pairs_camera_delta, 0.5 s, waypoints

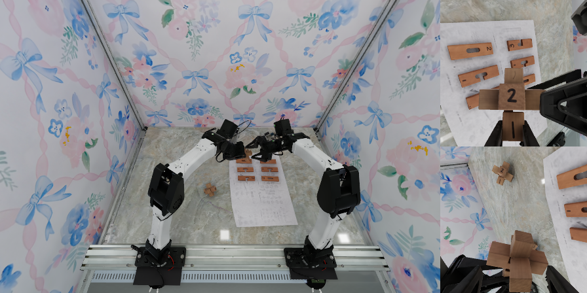R 147 25 881, -79 22 58, 52 74 43, 63. L 106 44 870, 61 31 73, 79 -23 -57, 18. Camera 879, 1 -63 -78

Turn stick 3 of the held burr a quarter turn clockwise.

R: position x=+0 y=+3 z=+6 rotation rx=-0.8 ry=+0.8 rz=+0.9 grip=+1 | L: rotation rx=+0.1 ry=+0.0 rz=+0.0 grip=-13
